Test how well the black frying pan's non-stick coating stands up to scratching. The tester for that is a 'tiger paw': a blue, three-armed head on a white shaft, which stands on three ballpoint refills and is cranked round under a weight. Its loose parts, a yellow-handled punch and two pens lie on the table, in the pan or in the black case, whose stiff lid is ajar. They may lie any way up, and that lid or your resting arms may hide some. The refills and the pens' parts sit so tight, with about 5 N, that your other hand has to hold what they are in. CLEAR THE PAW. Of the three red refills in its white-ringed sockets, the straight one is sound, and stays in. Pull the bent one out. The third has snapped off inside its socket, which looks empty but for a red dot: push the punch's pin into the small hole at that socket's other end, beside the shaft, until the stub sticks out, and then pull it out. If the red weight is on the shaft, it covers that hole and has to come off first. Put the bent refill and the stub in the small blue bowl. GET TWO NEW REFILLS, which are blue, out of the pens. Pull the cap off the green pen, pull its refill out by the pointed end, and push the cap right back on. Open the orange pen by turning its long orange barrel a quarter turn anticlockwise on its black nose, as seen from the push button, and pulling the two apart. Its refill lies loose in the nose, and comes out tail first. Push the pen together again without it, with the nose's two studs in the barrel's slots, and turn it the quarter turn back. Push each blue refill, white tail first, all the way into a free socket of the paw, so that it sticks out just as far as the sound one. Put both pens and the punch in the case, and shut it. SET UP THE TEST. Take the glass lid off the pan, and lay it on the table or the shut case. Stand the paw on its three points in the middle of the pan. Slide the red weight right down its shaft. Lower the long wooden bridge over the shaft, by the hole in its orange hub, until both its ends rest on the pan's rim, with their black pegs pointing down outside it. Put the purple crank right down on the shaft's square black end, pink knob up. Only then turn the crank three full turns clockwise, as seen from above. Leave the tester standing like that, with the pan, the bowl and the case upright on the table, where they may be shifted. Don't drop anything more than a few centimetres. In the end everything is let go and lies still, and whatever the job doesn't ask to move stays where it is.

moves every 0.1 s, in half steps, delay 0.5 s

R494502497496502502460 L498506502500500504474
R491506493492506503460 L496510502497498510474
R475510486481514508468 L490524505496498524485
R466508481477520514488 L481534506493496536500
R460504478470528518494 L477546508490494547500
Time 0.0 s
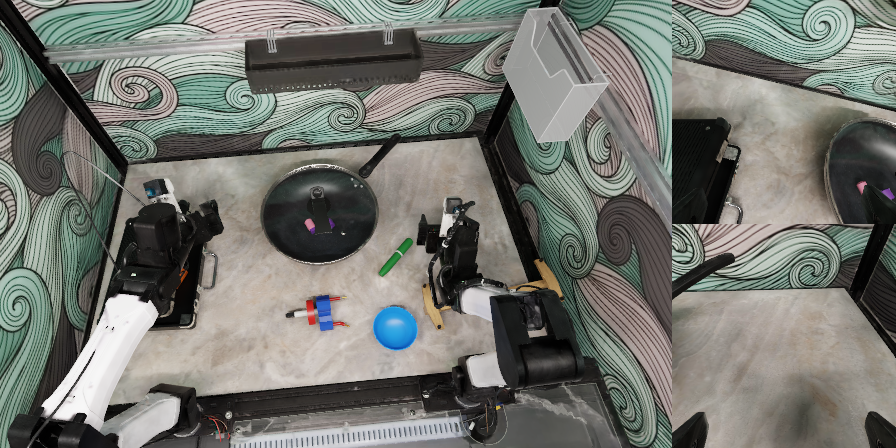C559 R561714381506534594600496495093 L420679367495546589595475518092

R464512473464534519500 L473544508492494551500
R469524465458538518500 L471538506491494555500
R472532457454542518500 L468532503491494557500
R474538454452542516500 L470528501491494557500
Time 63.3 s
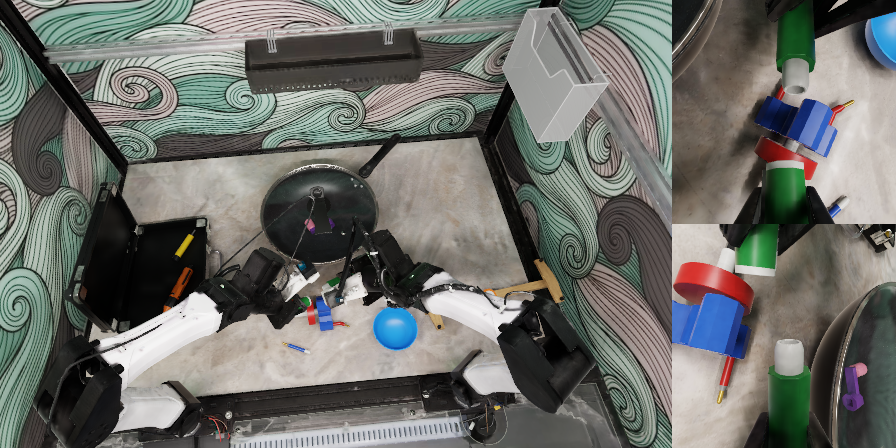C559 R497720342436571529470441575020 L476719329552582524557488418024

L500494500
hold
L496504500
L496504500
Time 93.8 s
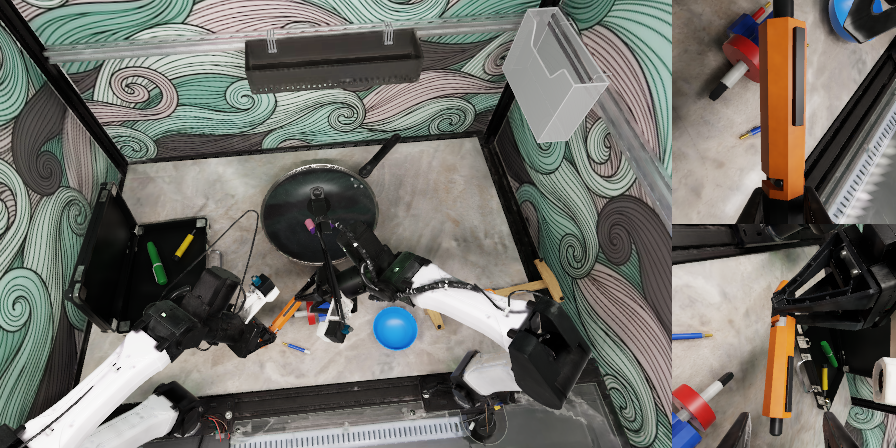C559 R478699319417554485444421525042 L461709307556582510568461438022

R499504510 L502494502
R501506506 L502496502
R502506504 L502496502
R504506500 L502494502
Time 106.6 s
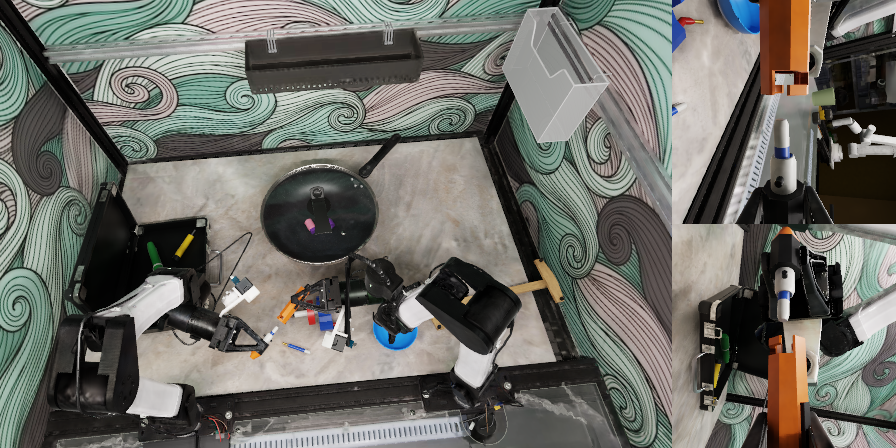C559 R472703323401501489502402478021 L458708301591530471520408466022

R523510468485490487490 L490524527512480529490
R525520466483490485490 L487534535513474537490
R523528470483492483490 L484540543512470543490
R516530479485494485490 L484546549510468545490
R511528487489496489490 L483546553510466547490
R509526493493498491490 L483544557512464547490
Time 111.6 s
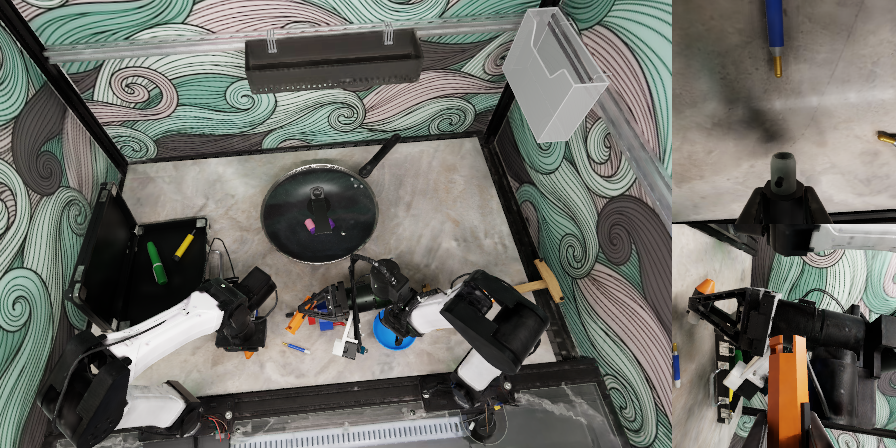C559 R476703318402507484495401486021 L446734308501600494600500502022

L496488506509496507490
L495488508507496507490
L497490512510496505490
L498490518510496503490
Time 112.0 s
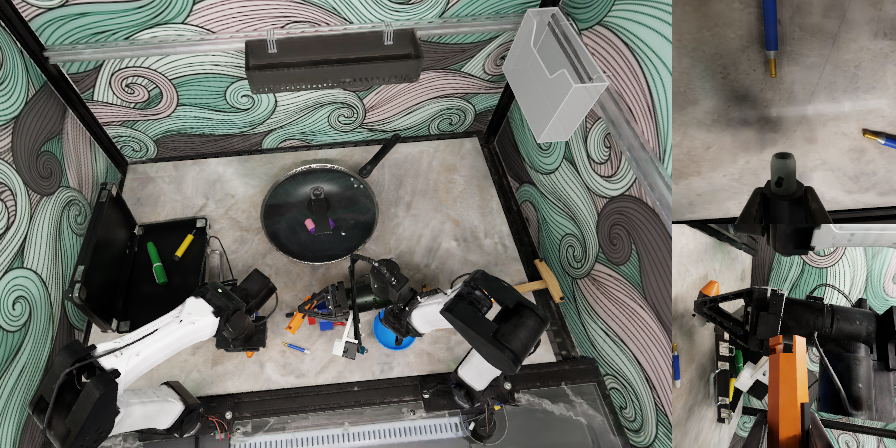C559 R476703318402507484495401486021 L447731308502600499600498503022

L502492520512496503490
L502492522512496503490
L502492522512496503490
L502492524512496501490
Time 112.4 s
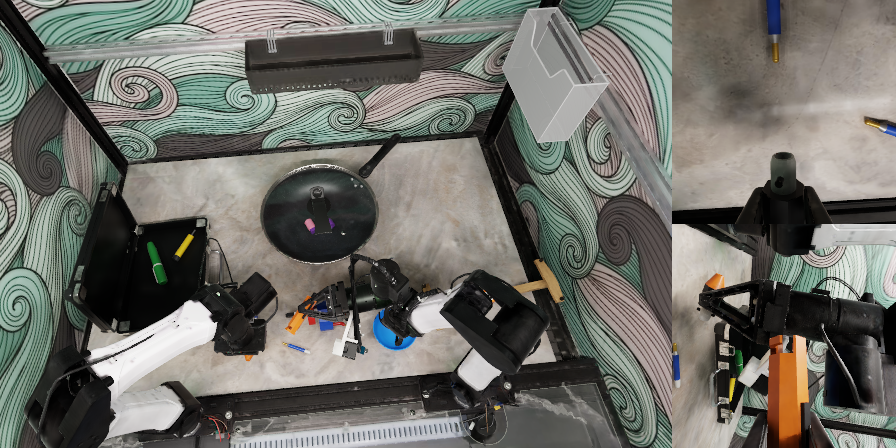C559 R476703318402507484495401486021 L446730305501600498600499503022

L504492522510498501490
L506492519510498499490
L507494517508500499490
L505498508
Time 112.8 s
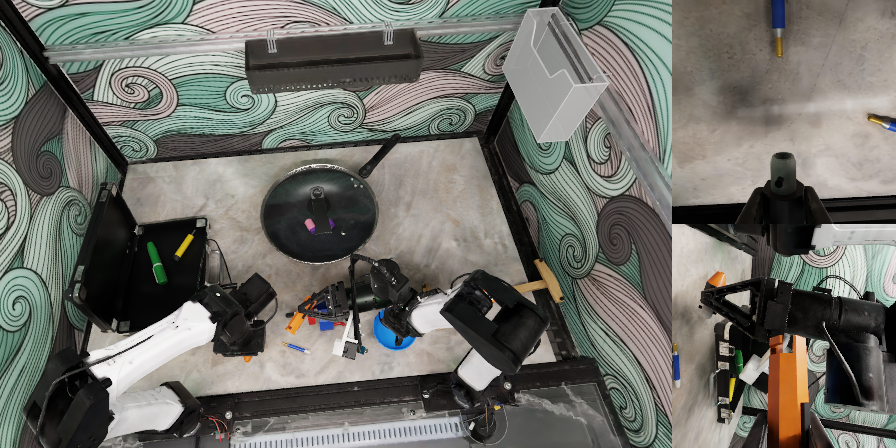C559 R476703318402507484495401486021 L446730305500600498600500504022

L506500504
L504500502
hold
hold
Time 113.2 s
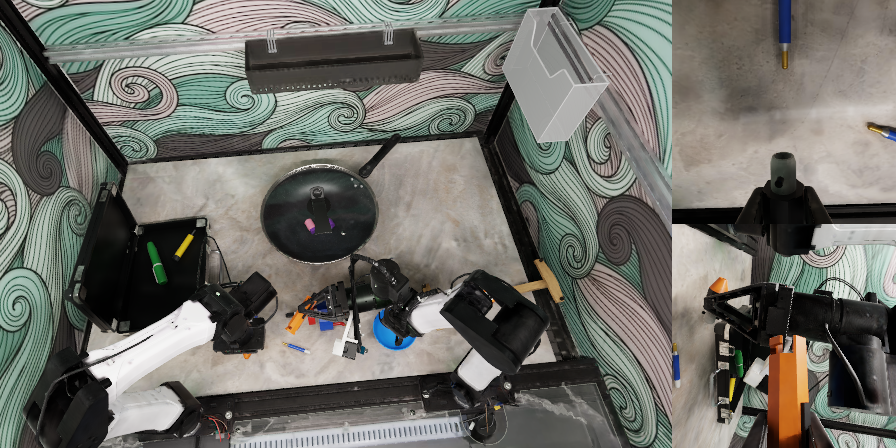C559 R476703318402507484495401486021 L446729307499600502600501505022

hold
R504490500502500502490 L504494498499502494490
R508482503505502506490 L506488499499504490490
R520454506513506515490 L516474495500512478490
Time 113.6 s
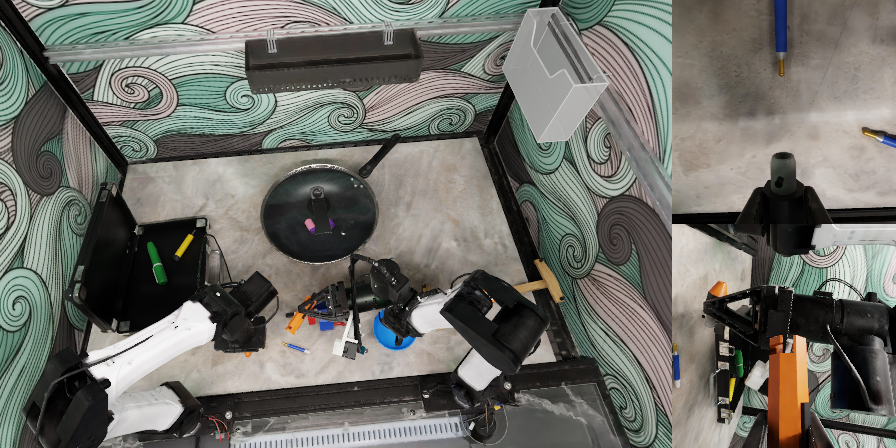C559 R476703318402507484495401486021 L446729308499600503600501505022

R529426509520510524490 L523462492499518470490
R537400509527512532490 L529454488497524462490
R537388509531514537490 L532450483496530457490
R530410507526510530490 L534450477494532455490
R522430504518508524490 L536450475492536453490
R514454503511504515490 L538448475492536453490
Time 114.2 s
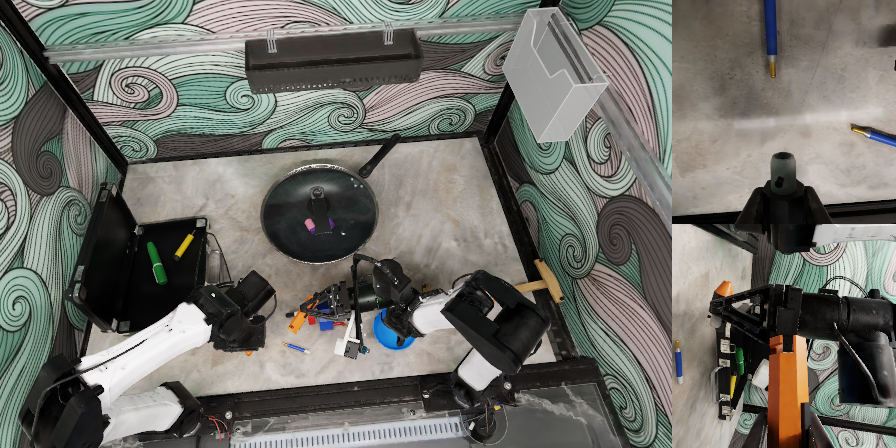C559 R479701318401505486497401484021 L448726309507600506600493502022

R508468501505504510490 L540446475494538451490
R506476501503502506490 L542444474496538449490
R504480498503502506490 L544442474496538448490
R504480498503502506490 L544440474496538448490
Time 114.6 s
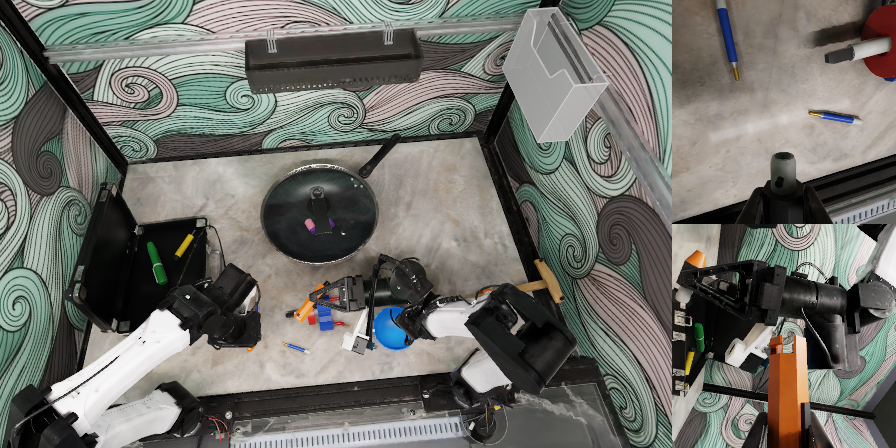C559 R483689320401492491510405470021 L451718308527596506596473491022

R504482500501502506490 L544436474497538446490
R502484500 L544434474499538446490
R502488502 L544434474497538444490
R500494502 L544434474497536444490
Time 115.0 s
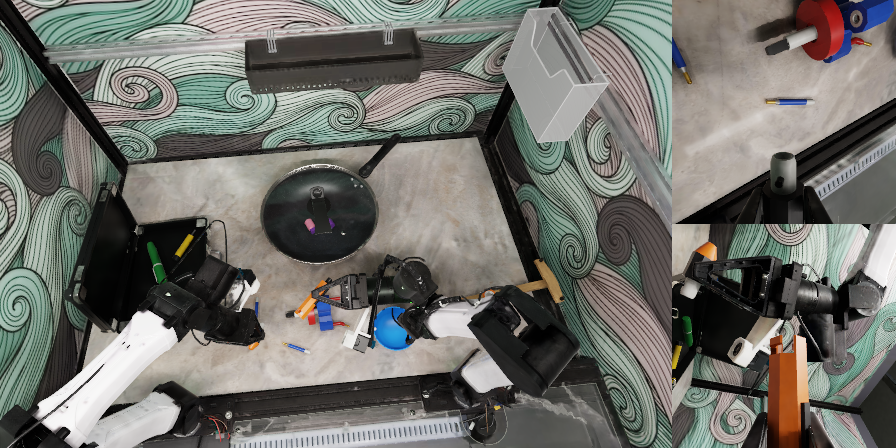C559 R484687320401490491512406469021 L455710307549587499585452477022

R500498504 L544434476495536443490
L542434476497534444490
L538436479497530446490
L530448480498524456490
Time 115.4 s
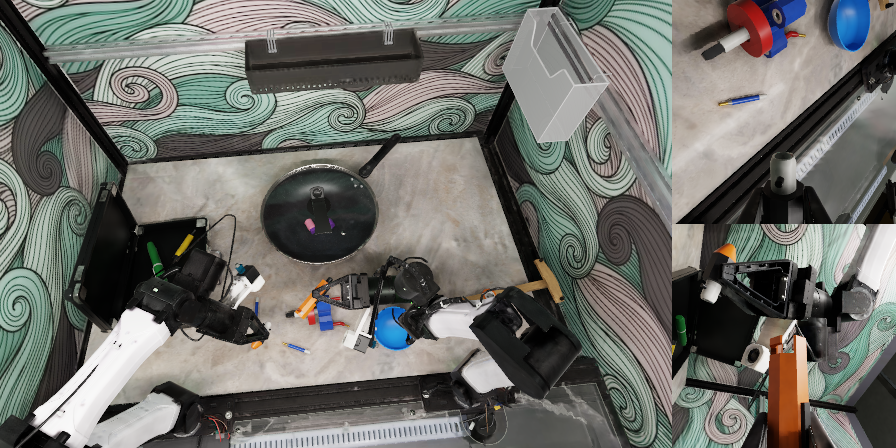C559 R484685320401488491514406468021 L459702305565576493570437466022

L523456484497518464490
L521460486497516468490
R492502497 L517468491496512474490
R486502495 L513476493494508479490
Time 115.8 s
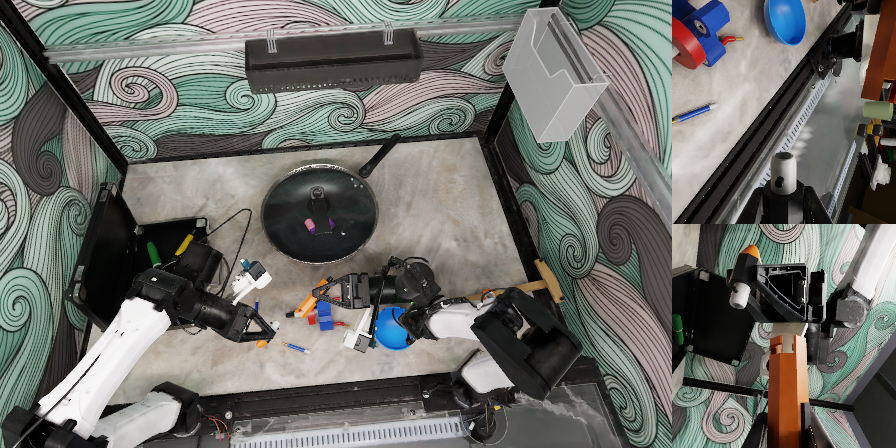C559 R484685320401487492515406468021 L464695303577561482550424458022

R484502495 L508482495493504483490
R481502492 L508484495493502485490
R479502492 L508484497495502488490
R476502494 L506486497495502488490
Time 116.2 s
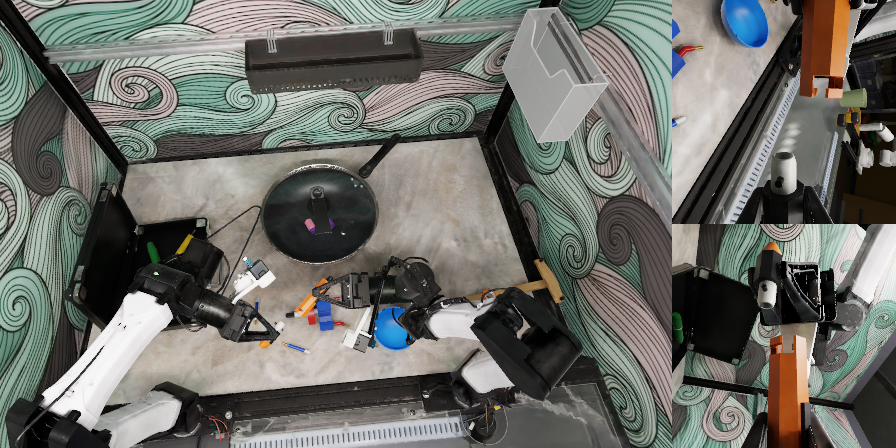C559 R484684320401487493515406468021 L466691302582552476538420454022

R480502498 L506488497495502490490
R486502503 L504492498495502492490
R488500503 L502494498496502496490
R490500503
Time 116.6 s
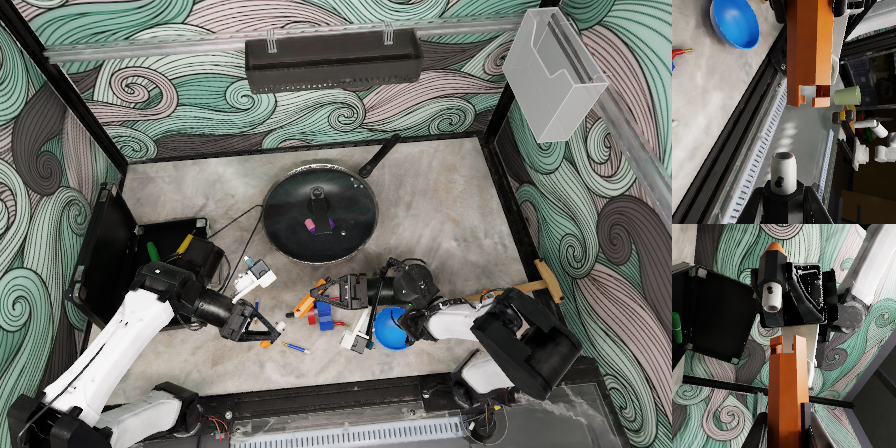C559 R482684319401487493515406469021 L467690302583550475535419454022

R490500501
R490500501
R492500501
R494502499
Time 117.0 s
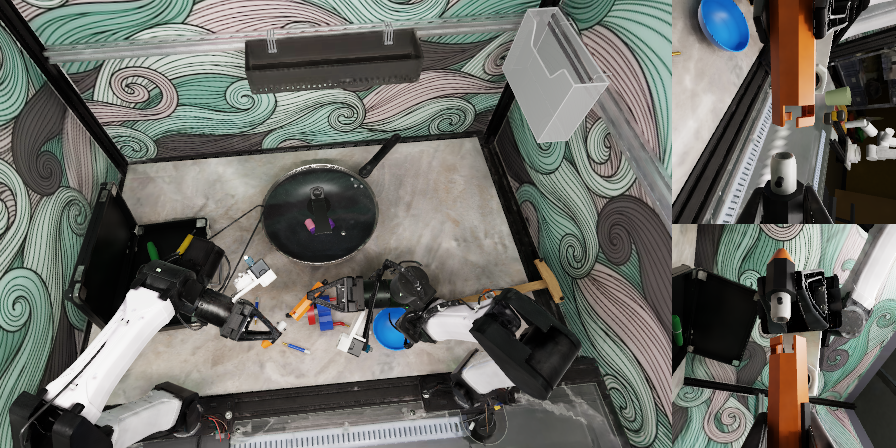C559 R482685318401487494514406469021 L467689301585546473532416455022

hold
hold
hold
hold
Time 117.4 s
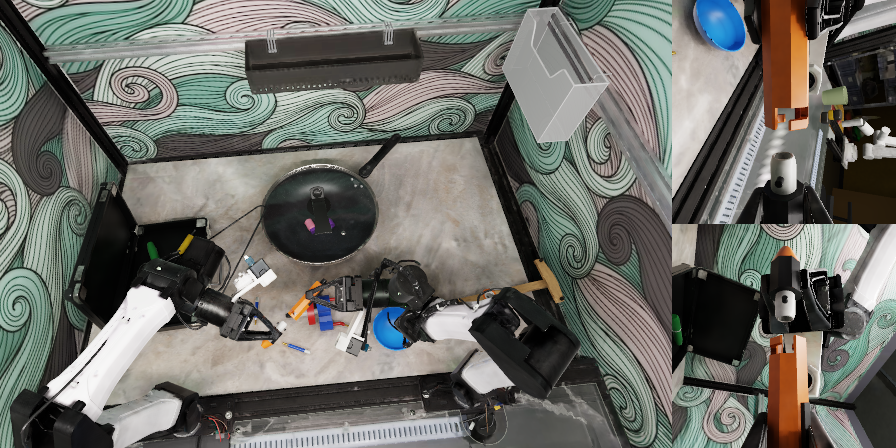C559 R481685319401487493514406468021 L467689301585546473531416456022

hold
R496498498
R494500496
R491500493
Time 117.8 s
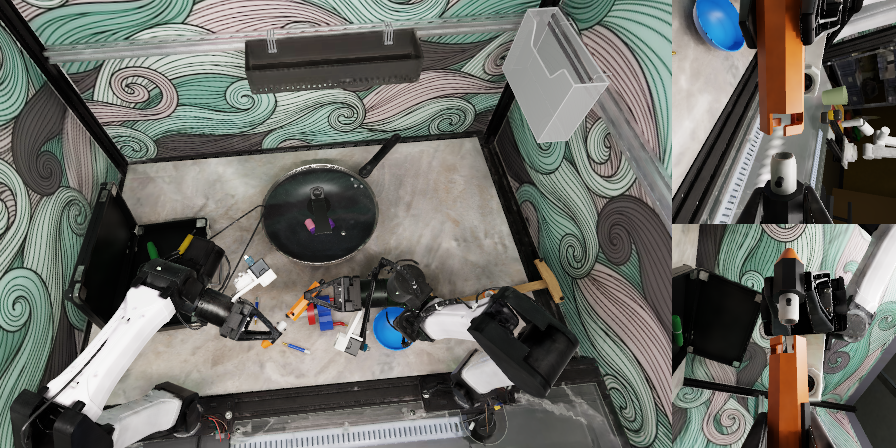C559 R480685319401488493514406468021 L467688301585546473531416456022

R489502493500498500490
R488500495
R492500497
R496498498
R498500498
R498500498
R498500498
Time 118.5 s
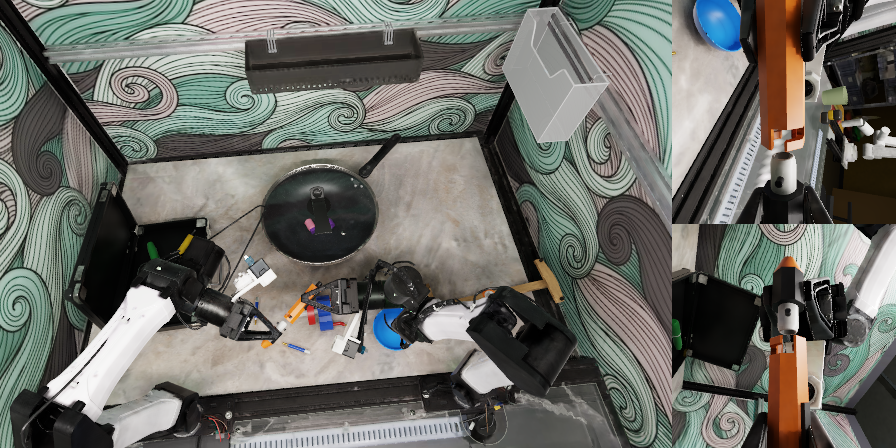C559 R478685317401488491514406468021 L467688301585546473531416456022

R496502496
R494502496
R494502496
R496500496
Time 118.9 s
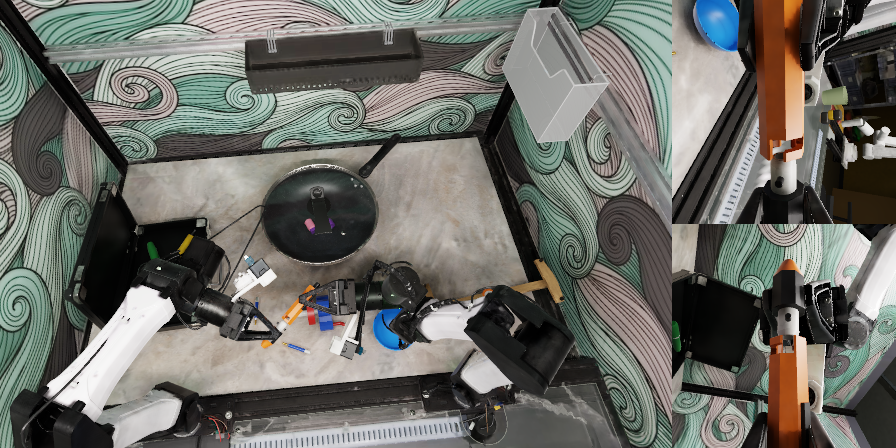C559 R478685317401488491514406468021 L467688301585546473531416456022

hold
hold
hold
hold
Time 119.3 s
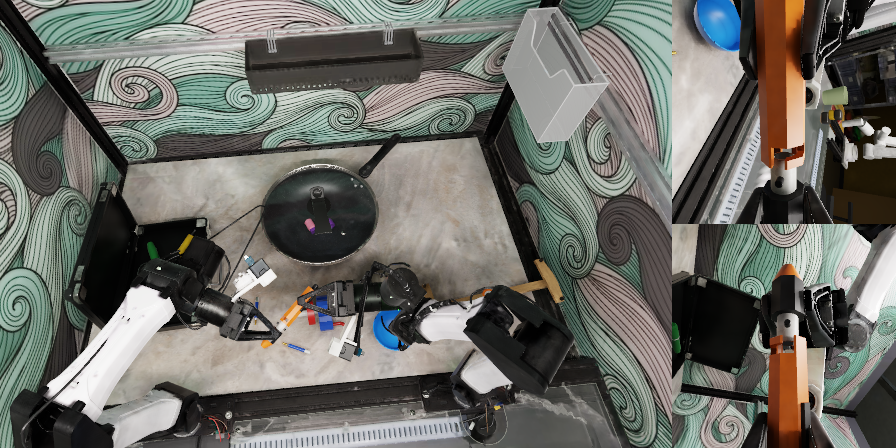C559 R477685316401488491514406468021 L467689301585546473531416455022

R500498502
R497496506
R495496510
R493496513
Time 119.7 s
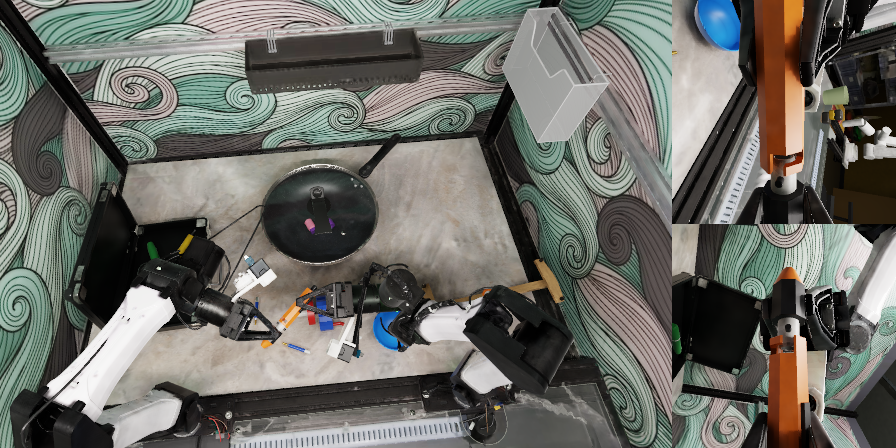C559 R477686316401488492514406468021 L467689301585546473532416455022

R493496513
R493494511500500500490 L502500496
R495494508 L502500496
R495494508 L502500496
R495494508 L502500496
R495494508 L502500496
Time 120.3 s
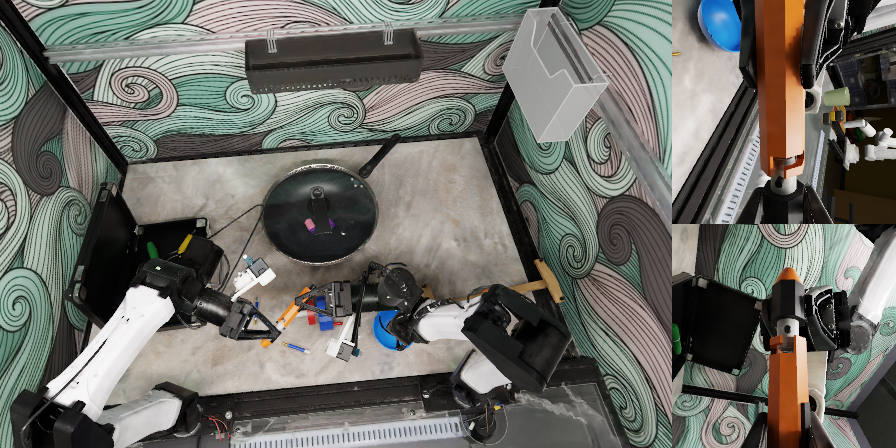C559 R476686316401488491514406468021 L467689302585547474532417455022

R495494508 L502500496
R493494507 L502500496
R493494507
R495494510
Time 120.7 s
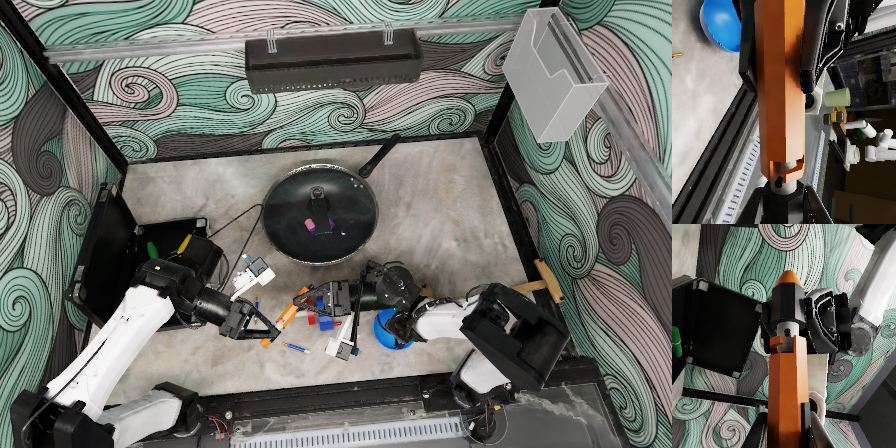C559 R475686316401489490514406469021 L467689302585547474533417456022

R495494512
R497494512
R497494512
R497494512
R497494512
R497494512
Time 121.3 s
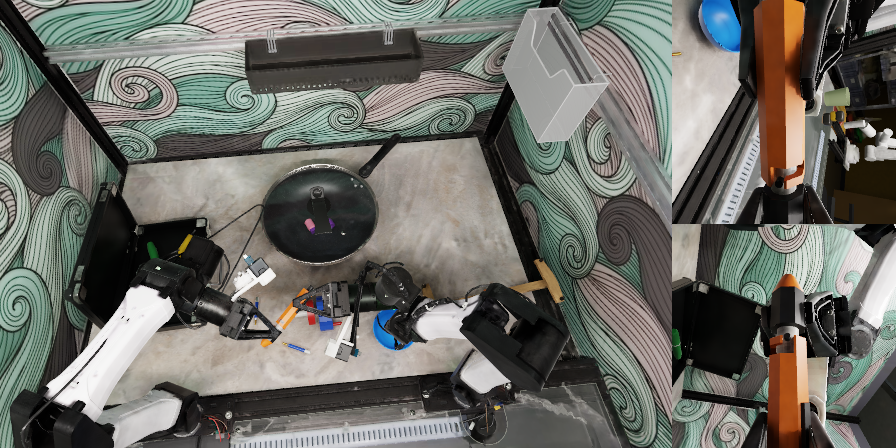C559 R475686315401489489514406469022 L467689302585547474533417455022

R497494514
R499494516500504500490
R498492520
R500492522500502500490
R498492520
R498492520
R498492518
R499492516500506502490
R499494516500506502490
R497494514500506502490
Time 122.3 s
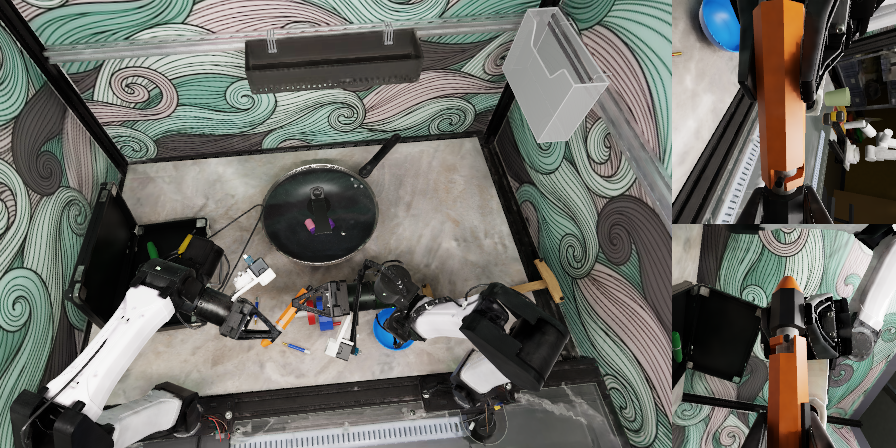C559 R475686315401490486514406469021 L467689302584547474533417455022

R495494514500506502490
R495494512500506502490
R495494514500508502490
R497494516500508502490
R496494518500508502490
R497494516500508502490
R497494516500508502490
R497494516500508502490
R496494518500508502490
R497494516500508502490
R497494514500508502490
R497494514500506502490 L500498498
R497496510
R499498506500502500490
R503496510500506502490
R509496515500510504490
R513494517499512506490 L502498498
R514494521499516508490
R516494521499518510490
R516494521499516508490
R512496521497514506490
R512498519498514504490 L498502496
R512498519498514504490 L498502496
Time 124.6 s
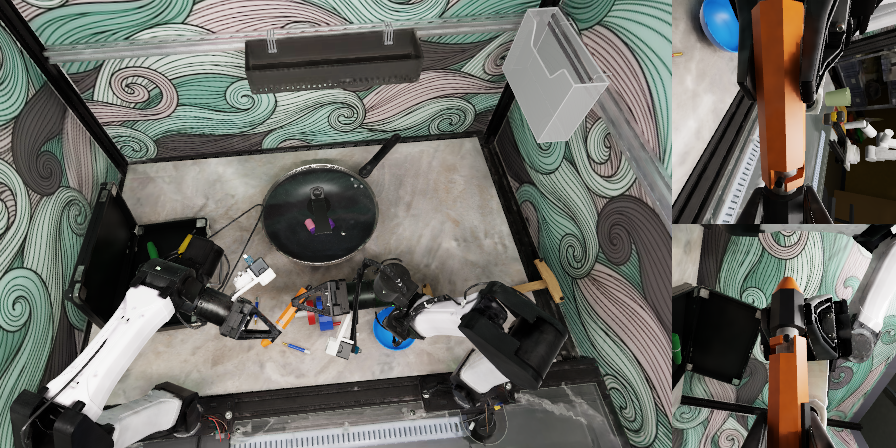C559 R475686315402490486514406469021 L467689302585547474532417455022

R512498519498514504490 L498502496
R510498521498514504490 L498502496
R508498519498512504490
R507498517498510502490
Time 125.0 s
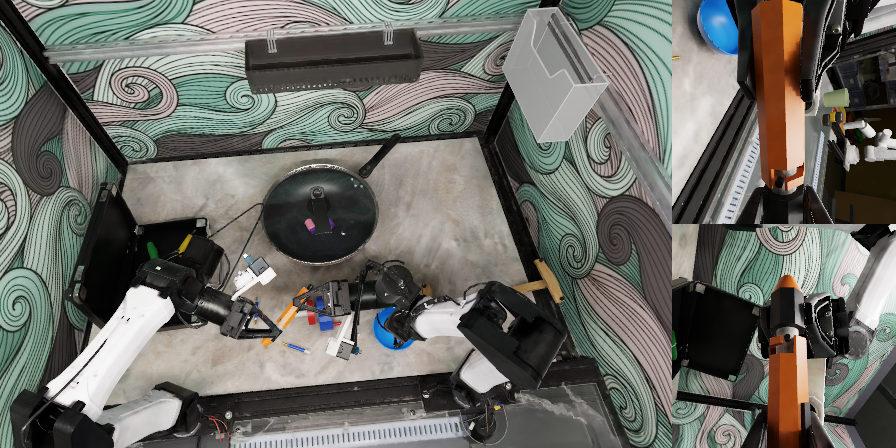C559 R475685316402488488516407467021 L467688302585546474531417455022

R505498514498508502490
R503498512498506502490
R501498512498506500490
R501498510
R499498510
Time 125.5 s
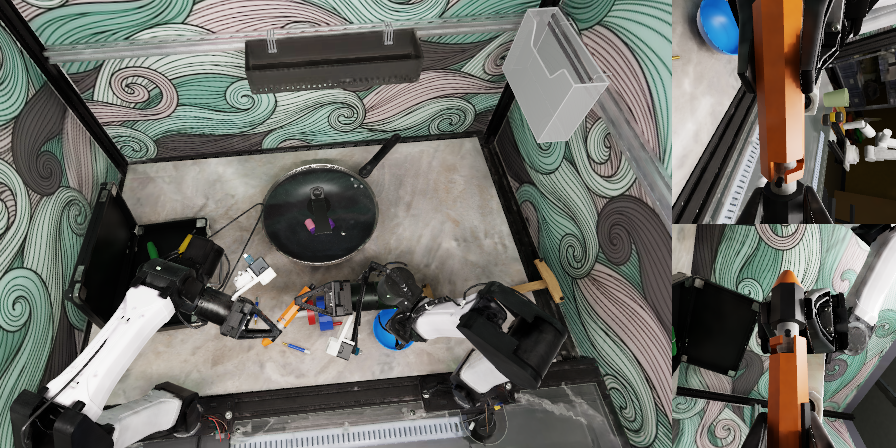C559 R476685316401487490516407467022 L467688302585546474531416455022

R499498510
R497498512
R495496512498502500490
R493496513
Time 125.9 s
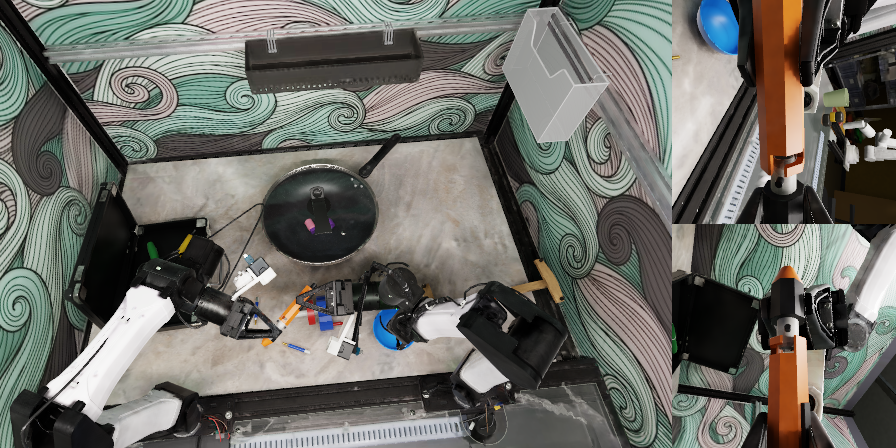C559 R476685317401486491516407468022 L467688302585546474531416455022

R493496513
R491496513
R491496511
R491496511
R489496509
R487496509
R487496507
R485496507
R485496507
R485496507
R487496507
R487494507
R487494507
R487494507
R487494507
R487494507
R487494509
R489494511
R489494513
R491494515500500500490
R491492515
R491492515 L500498496
R491492513 L500498496
R491492511 L500498496
R489492511 L500498496
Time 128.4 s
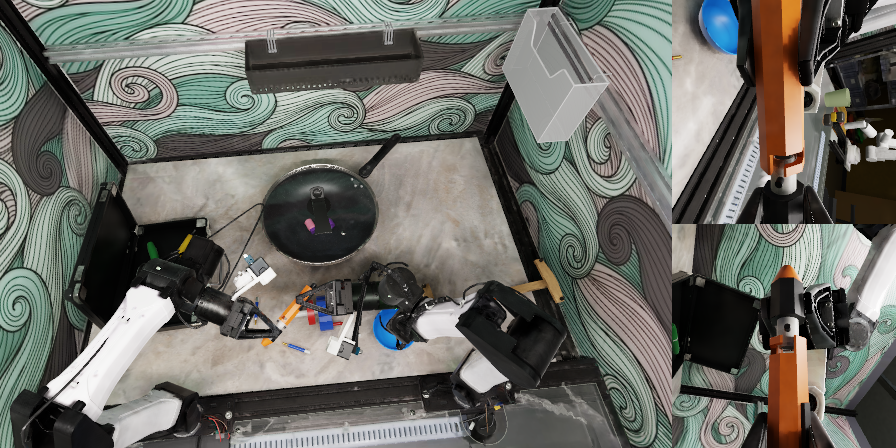C559 R476686317401487491515406469022 L467689302585547475532417455022

R487492509 L500498496
R487492509 L500498496
R485494507 L500498496
R485494507 L501498494
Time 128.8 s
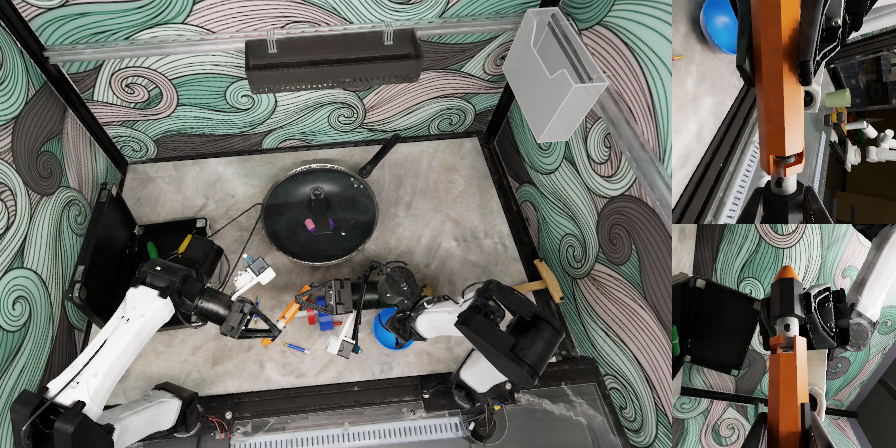C559 R476686317401487490515406469022 L467689302585547475532417455022

R487494507 L500498496
R487492507 L500498496
R487492507 L500498496
R487494507 L500498496
R487494507 L500498496
R487492507 L500498496
R487492507 L500498496
R487492509 L500498496
R487494511 L500498496
R489494513 L500498496
R489494515 L500498496
R491492515 L501496494
R491492515 L501496494
R491490513 L503496494
R489492513 L503496494
R489492511 L503496494
R487492509 L503496494
R487492509 L503496494
